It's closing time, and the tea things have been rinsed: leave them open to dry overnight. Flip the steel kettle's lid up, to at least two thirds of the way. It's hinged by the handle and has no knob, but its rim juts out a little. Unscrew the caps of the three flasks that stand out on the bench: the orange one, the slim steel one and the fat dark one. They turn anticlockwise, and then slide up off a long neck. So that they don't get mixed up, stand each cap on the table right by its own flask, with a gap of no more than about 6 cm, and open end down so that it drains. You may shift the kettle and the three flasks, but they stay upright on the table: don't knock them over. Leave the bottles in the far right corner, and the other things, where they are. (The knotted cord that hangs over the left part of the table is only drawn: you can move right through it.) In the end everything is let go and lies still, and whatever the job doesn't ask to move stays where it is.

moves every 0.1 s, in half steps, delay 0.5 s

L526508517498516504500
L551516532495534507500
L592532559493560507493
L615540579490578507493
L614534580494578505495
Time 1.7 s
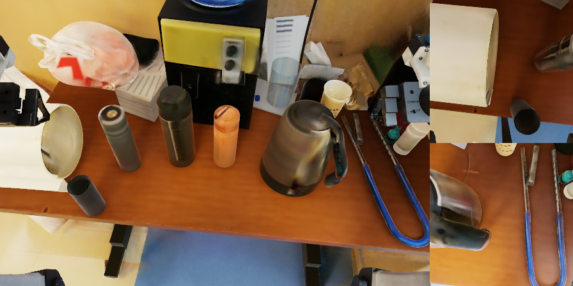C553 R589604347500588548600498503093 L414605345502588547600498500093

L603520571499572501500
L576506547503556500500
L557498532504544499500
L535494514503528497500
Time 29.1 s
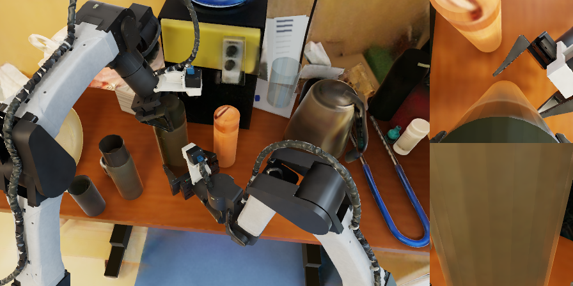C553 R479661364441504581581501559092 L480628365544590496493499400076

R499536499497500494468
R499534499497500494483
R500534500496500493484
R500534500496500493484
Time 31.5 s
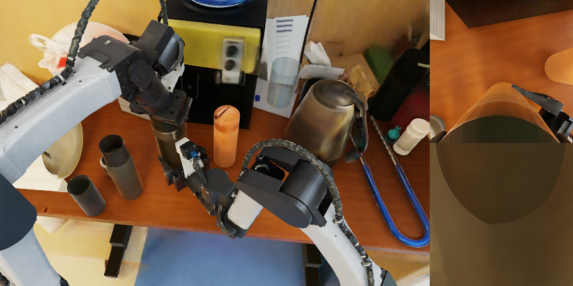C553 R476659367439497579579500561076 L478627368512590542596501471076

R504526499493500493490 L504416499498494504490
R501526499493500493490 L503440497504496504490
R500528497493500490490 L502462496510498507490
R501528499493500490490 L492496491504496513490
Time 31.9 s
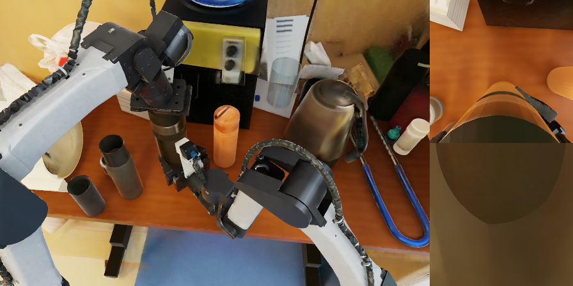C553 R476659367439497579579500561076 L477619368504590544600500491076

R501528499493500490490 L493498498505496512490
R501528499493500490490 L488496505507494510490
R501528499493500490490 L490494507508494512490
R501528499493500490490 L491494508508496512490
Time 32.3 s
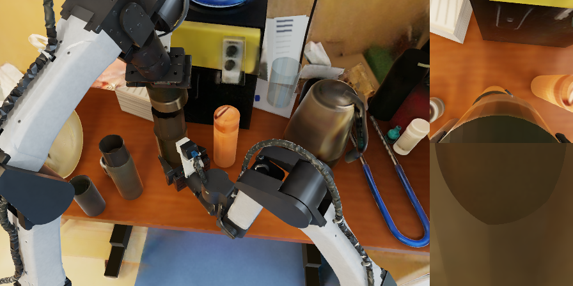C553 R476659367439497579579501561076 L479606368508588547600495492076

R501528499493500490490 L491494508508496512490
R501528499493500490490 L493492510508496509490
R501528499493500490490 L494496511507496507490
R501528499493500490490 L495502510504496504490
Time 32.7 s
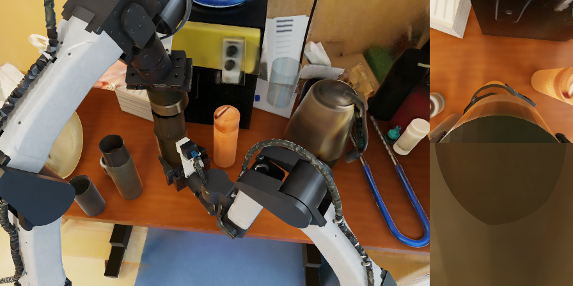C553 R476659367439497579579501561076 L479606367508589545600496491076

R501528499493500490490 L498506507
R501528499493500490490 L503508506
R501528499493500490490 L504508504
R501528499493500490490 L504508502
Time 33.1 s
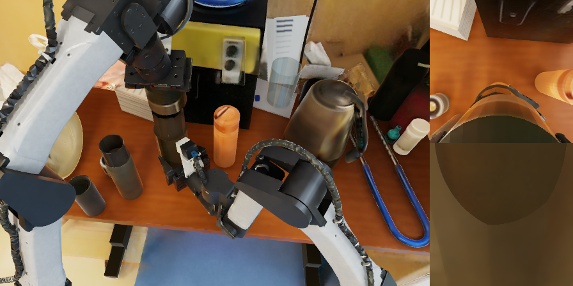C553 R476659367439497579579501561076 L478604367504587548600499492076

R501528499493500490490 L504504502
R501528499493500490490
R501528499493500490490
R501528499493500490490
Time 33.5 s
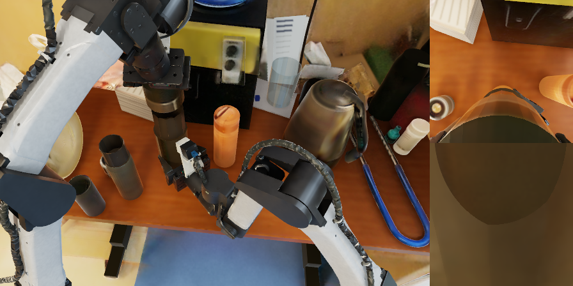C553 R476659367439497579579501561076 L477605368502587549600501494076

R501528499493500490490 L482500513500504500490
R501528499493500490490 L463498528
R501528499493500490490 L433496548501518499490
R501528499493500490490 L405490565504528499490
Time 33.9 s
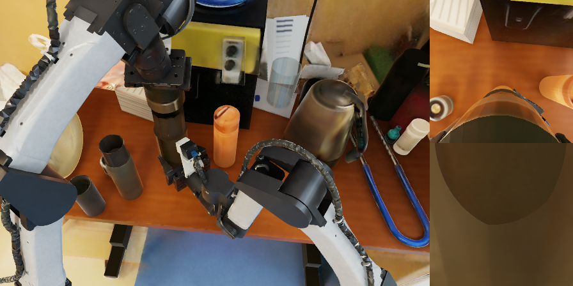C553 R476659367439497579579501561076 L477605368502587549600501494076

R501528499493500490490 L404502567501544499490
R500528497493500490490 L421500556502558496490
R501528499493500490490 L447534540497574497490
R501528499493500490490 L465568532494584497490
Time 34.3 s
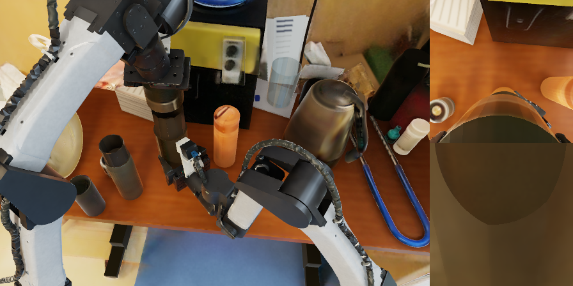C553 R476659367439497579579501561076 L475606370502587549600501493076

R501528499493500490490 L485600519497594497490
R501528499493500490490 L498604513506602492490
R501528499493500490490 L517598506515606486490
R501528499493500490490 L527582508522606483490
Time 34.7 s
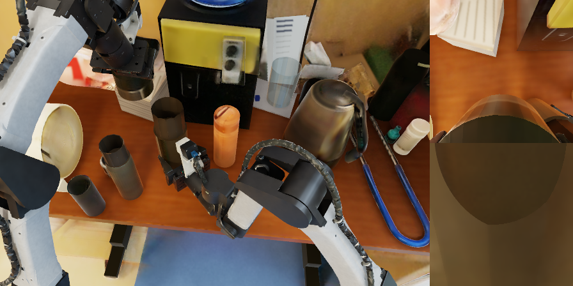C553 R476659367439497579579501561076 L456611383508589545597502477076

R501528499493500490490 L536578507523604484490
R501528499493500490490 L541592506520602487490
R501528499493500490490 L537604504513580491490
R501528499493500490490 L527610500506560492490
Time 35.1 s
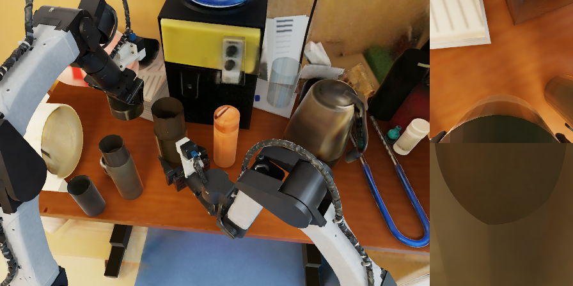C553 R476659367439497579579501561076 L451636383523594525580497440076

R501528499493500490490 L518590499506538492490
R501528499493500490490 L515568505509524489490
R501528499493500490490 L514544506508514488490
R501528499493500490490 L514528506506510489490
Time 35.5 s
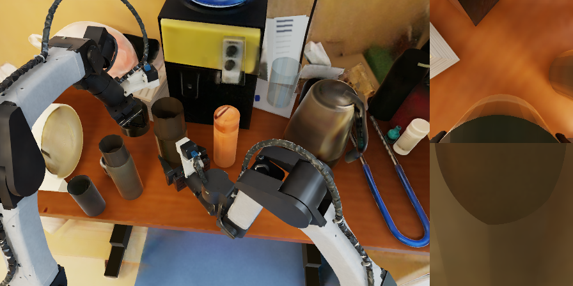C553 R476659367439497579579501561076 L454650383535592519550499413076

R501528499493500490490 L514514506503508489490
R501528499493500490490 L513510502500506489490
R501528499493500490490 L510506496499506490490
R501528499493500490490 L512504492498506489490
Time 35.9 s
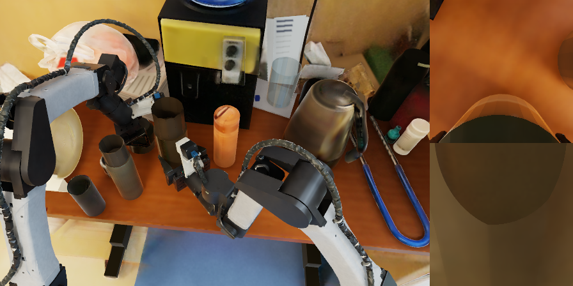C553 R476659367439497579579501561076 L455666382536592512534499406076

R501528499493500490490 L510502491496506490490
R501528499493500490490 L510500491496506490490
R501528499493500490490 L510498491496504490490
R501528499493500490490 L510498491496504490490
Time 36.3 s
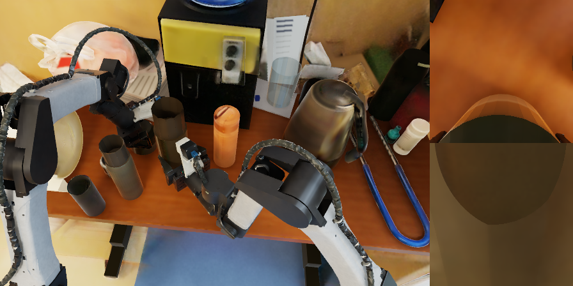C553 R476659367439497579579501561076 L456669384537592515533502406076

R501528499493500490490 L507500490495504491490
R501528499493500490490 L503500492496502493490
R501528499493500490490 L499502493
R501528499493500490490 L496500496
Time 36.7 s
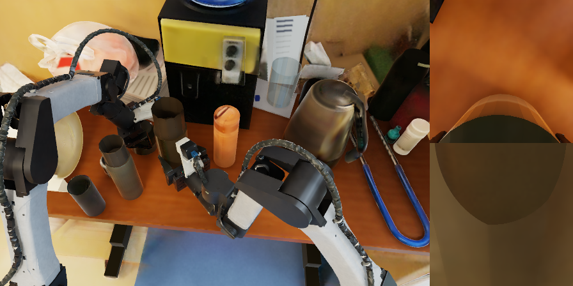C553 R476659367439497579579501561076 L456670384538591515532502405076

R501528499493500490490 L496500498
R501528499493500490490
R501528499493500490490
R501528499493500490490
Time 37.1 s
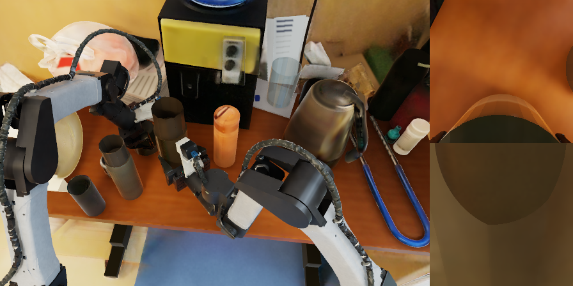C553 R476659367439497579579501561076 L458670384542590514530500405076

R501528499493500490518 L499500499499500501519
R501528499493500490518 L500500500500500503519
R501522499495500491514 L499500501501500501514
R497470500507500507500
R494442503514498515500
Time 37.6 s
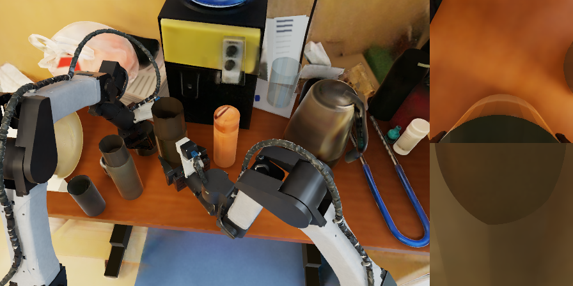C553 R476659367439497579579501561076 L457670383542590513530500405076

R494444503514498515500
R506442489511500512500 L497482500
R514440474509498510500 L493466498
R532438455505500509500 L490440498
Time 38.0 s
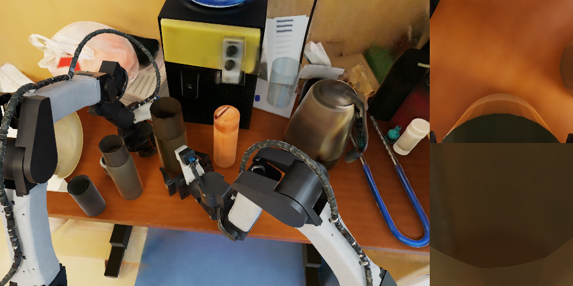C553 R477671366440511579580498561093 L457670383542590513530499405093

R538436444504500507500 L486414502
R550430436502506509489 L487394507506500500500
R558426436504510510489 L488384505507500499500
R587414450508534514460 L491376502507500499500
R612404462513554518460 L493372498
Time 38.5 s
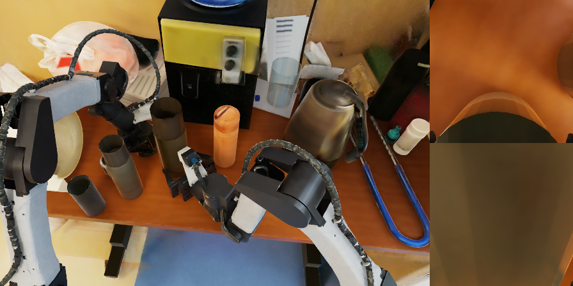C553 R481670363440513579580497560093 L457669382542590510530497405093

R635394482512574516460 L495370494
R650388498509588516464 L496372487
R661392516507596513466 L500398479
R670410520502598509482 L500426473
